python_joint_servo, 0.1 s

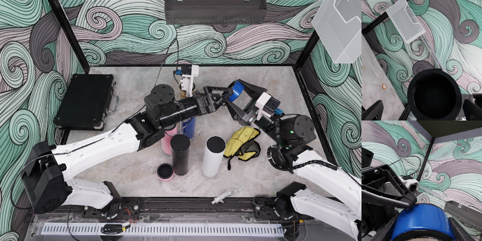R joints 31 54 25 56 -25 -10, 228 -92 388, 49 76 42, 69 -63 34, 63. L joints -52 74 54 22 15 -58, 230 -61 373, 39 -92 4, -52 -18 84, 96. Camera -176 46 858, 55 1 -83, 1 -100 -1
right.servo_j([0.539, 0.950, 0.443, 0.976, -0.438, -0.169])
right.gripper.move(0.063)
left.servo_j([-0.908, 1.285, 0.939, 0.392, 0.263, -1.013])
left.gripper.move(0.096)

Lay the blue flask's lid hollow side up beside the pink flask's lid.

right.gripper.move(0.048)
left.servo_j([-0.927, 1.363, 1.015, 0.428, 0.253, -1.015])
left.gripper.move(0.093)
